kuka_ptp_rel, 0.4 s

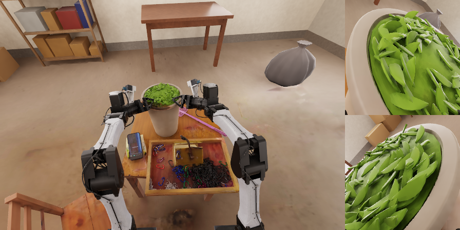R joints 12 123 109 -7 -42 21, 566 3 282, 54 80 -26, 59 -58 -56, 92. L joints 7 113 94 -7 45 -19, 559 179 272, 72 -62 -30, -38 -72 57, 95. Camera -48 47 827, 68 -1 -73, -2 -100 -1

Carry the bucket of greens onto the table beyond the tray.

R: PTP_REL {A1 -0.99, A2 0.16, A3 2.30, A4 -5.33, A5 -0.73, A6 0.38}
R: GRIP(90.8)
L: PTP_REL {A1 -0.85, A2 0.72, A3 -0.81, A4 -1.23, A5 -0.87, A6 -0.88}
